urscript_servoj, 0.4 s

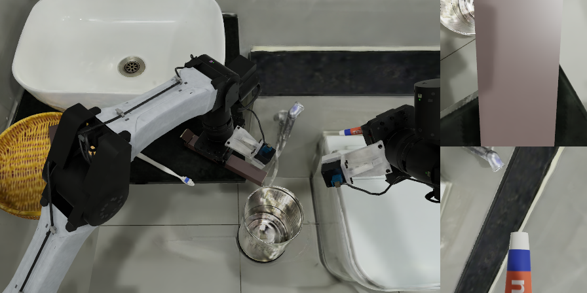R joints 13 59 54 -40 5 -105, 300 -254 213, 70 8 -71, 62 41 66, 15. L joints -40 142 123 -70 9 80, 353 -20 21, -9 -14 -99, -86 51 1, 27. Camera 0 -2 701, 49 -1 -87, 0 -100 1
servoj([0.2312, 1.0290, 0.9357, -0.6944, 0.0913, -1.8404]) # right
rq_move(214) # right
servoj([-0.6954, 2.4777, 2.1445, -1.2187, 0.1629, 1.4023]) # left
rq_move(182) # left

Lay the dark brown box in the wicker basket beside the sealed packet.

rq_move(223) # right
servoj([-0.7065, 2.3578, 2.1534, -1.3398, 0.1310, 1.2749]) # left
rq_move(189) # left
